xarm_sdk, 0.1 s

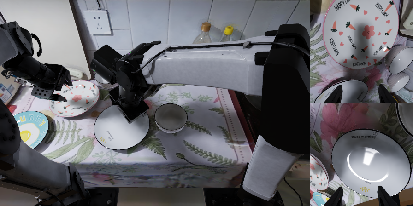R 238 107 110, 27 23 -94, -70 -62 -35, 53. L 302 313 134, 34 -14 -93, 91 -18 36, 54. Camera -88 14 544, 64 1 -77, 0 -100 -1
right.set_servo_cartesian([238.2, 107.3, 109.9, -159.5, -0.4, -48.4])
right.set_gripper_position(476)
left.set_servo_cartesian([302.0, 312.8, 133.8, 158.8, 3.8, 77.3])
left.set_gripper_position(489)

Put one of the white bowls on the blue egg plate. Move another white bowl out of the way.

right.set_servo_cartesian([222.7, 66.2, 113.9, -163.3, 0.6, -52.1])
right.set_gripper_position(483)
left.set_servo_cartesian([331.8, 306.1, 137.9, 161.3, 1.2, 85.3])
